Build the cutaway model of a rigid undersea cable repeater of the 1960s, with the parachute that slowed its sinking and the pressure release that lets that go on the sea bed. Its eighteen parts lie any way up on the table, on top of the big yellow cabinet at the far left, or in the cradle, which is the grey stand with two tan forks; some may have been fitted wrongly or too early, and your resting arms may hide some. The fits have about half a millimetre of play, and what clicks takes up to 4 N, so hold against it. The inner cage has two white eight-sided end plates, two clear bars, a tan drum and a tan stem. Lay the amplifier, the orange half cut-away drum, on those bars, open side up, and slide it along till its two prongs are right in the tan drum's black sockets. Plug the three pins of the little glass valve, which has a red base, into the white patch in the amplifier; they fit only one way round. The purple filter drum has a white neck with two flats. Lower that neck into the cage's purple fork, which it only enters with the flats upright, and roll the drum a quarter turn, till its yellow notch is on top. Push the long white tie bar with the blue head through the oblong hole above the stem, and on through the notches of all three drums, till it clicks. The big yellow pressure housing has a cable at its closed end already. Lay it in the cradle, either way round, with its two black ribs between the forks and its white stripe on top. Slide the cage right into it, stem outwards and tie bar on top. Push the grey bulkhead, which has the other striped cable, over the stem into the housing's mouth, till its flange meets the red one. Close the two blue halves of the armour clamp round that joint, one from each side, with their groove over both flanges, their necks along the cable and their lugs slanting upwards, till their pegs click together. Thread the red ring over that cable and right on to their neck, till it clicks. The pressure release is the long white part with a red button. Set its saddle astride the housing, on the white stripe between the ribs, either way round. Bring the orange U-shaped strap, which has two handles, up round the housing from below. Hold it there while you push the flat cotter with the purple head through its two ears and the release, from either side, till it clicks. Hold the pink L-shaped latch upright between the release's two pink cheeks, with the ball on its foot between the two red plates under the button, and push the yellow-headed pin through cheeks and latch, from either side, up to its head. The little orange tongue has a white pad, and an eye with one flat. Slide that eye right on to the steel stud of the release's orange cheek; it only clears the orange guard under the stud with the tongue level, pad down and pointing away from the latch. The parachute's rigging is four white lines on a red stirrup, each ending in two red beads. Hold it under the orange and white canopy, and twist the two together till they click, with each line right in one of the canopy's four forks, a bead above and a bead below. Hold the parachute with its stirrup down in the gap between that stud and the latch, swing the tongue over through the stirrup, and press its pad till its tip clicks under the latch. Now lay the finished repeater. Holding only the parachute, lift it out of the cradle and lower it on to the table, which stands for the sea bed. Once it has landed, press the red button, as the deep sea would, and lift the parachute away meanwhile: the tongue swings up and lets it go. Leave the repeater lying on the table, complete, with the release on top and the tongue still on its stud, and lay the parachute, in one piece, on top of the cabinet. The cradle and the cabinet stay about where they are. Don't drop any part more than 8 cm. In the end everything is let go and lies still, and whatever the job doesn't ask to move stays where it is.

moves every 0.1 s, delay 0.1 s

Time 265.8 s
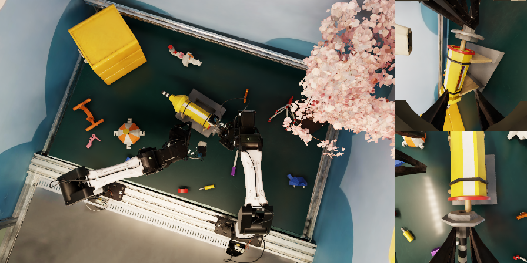C583 R523820296457587524556505583022 L492813299546555570490581443050

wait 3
R503499499500500500490
R505499498
R506499498
R506499498
R506499498
R505499498
R504499498
R504499498
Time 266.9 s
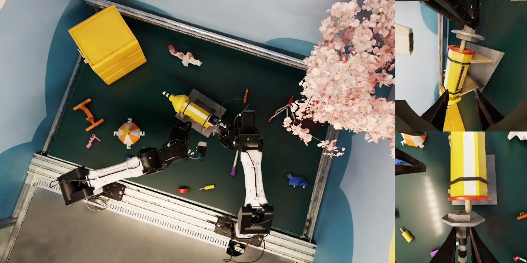C583 R523820296457587524556504583022 L492813299547555570490581443050

R504499498
R503499498
R502500497
R501500497
R500500498
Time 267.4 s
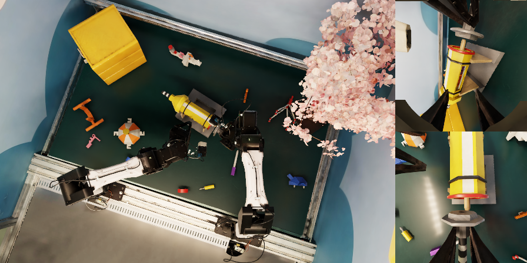C583 R524820296457587525556504583022 L492813299547555570490581443050

R500500499
R500500499
R500500500
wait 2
R502500503501500500490
R503501505503499500490
R504501507504499500490
R505502509506499500490
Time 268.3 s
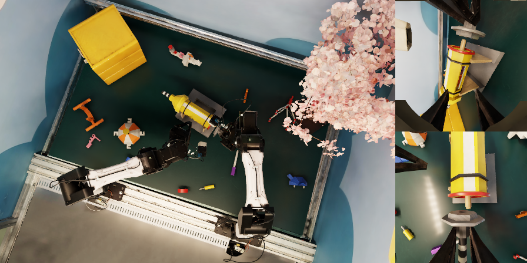C583 R524820295457587524556505583022 L492813299547555570490581443050

R503502507505499500490
R501502505503499500490
R499500504
R499500503
R499500503
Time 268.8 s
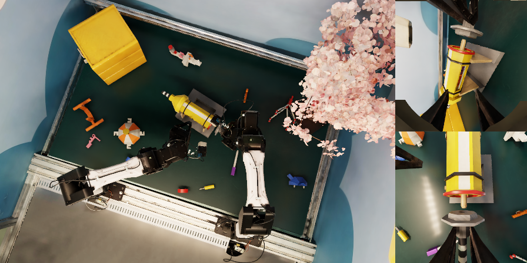C583 R525820296457586526555502583022 L492813299547555570490581443050

R499500503
R499500503
hold
hold
hold
hold
